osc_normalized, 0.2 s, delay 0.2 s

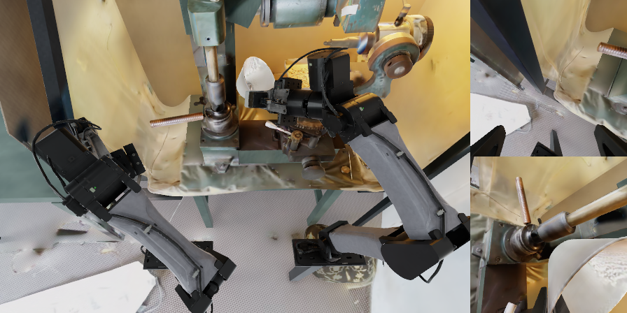R 286 -21 372, 57 69 -46, 69 -10 71, 6. L 138 334 322, 61 33 -72, 47 -88 0, 92. Camera -155 38 823, 53 1 -85, -1 -100 -2

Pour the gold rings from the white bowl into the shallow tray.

[0.002, -0.001, -0.002, -0.004, 0.006, 0.000, 0.90, 0.000, 0.000, 0.000, 0.000, 0.000, 0.000, -1.00]
